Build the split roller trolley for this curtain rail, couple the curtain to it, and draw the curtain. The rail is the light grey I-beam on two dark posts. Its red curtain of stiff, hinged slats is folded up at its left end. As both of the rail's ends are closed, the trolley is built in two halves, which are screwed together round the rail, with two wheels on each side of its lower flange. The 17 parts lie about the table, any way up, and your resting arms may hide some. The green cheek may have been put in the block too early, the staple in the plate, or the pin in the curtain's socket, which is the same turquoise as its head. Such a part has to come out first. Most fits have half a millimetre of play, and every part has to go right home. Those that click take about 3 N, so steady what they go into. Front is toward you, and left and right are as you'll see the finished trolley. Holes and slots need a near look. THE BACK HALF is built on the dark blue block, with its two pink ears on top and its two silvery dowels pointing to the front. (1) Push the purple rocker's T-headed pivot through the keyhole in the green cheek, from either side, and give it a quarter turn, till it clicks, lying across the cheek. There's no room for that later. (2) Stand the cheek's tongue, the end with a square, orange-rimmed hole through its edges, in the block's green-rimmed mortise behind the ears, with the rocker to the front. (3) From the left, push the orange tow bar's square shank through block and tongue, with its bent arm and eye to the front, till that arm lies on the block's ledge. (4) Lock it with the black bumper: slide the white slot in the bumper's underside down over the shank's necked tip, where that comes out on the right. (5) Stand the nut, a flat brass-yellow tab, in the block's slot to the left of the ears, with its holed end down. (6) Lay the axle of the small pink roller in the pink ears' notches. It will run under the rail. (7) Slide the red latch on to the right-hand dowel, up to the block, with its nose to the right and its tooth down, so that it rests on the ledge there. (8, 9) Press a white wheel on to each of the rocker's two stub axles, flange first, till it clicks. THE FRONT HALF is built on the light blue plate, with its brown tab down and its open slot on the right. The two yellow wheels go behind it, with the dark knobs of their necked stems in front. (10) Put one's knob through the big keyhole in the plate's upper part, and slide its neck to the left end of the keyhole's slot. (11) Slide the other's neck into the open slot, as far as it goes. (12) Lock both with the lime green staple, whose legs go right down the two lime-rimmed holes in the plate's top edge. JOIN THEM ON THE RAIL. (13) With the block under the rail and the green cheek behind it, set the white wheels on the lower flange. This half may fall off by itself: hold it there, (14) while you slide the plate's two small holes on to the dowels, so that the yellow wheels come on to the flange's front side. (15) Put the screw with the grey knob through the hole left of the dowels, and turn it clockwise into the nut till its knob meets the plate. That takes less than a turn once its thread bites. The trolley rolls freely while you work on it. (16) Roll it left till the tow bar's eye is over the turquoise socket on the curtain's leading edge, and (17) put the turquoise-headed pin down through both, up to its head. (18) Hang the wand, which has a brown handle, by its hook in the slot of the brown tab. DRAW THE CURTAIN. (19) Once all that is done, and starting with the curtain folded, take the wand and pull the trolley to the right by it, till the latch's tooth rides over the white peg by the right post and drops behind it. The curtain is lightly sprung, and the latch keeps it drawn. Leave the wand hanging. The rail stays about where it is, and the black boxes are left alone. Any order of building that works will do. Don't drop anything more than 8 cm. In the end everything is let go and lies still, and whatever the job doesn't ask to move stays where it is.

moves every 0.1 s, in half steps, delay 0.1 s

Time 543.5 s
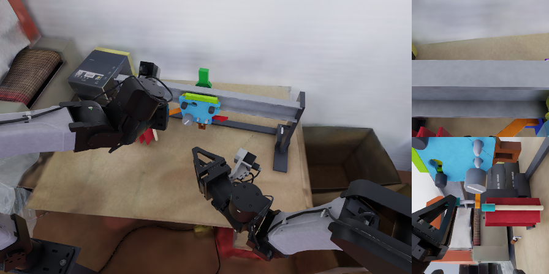C554 R494633331446501584502600500049 L470622363517551584598501480013

L504510500
L504510499
L502508498
L502506498
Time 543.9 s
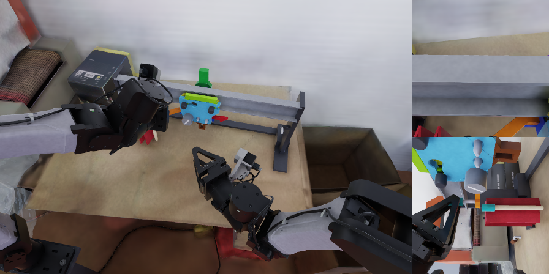C554 R494633331446501584502600500049 L470623363518550585598500480013

L502504498
hold
hold
hold
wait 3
